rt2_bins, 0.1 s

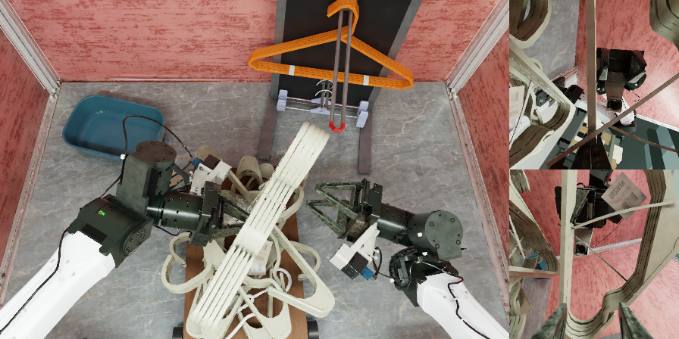R 264 -105 299, 29 95 14, 13 -19 97, 50. L 223 9 293, -7 -95 -29, 18 -30 94, 4. Camera 10 7 913, 45 -1 -89, -1 -100 1

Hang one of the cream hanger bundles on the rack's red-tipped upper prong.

0 127 128 128 127 127 129 118 129 127 129 127 129 127 255
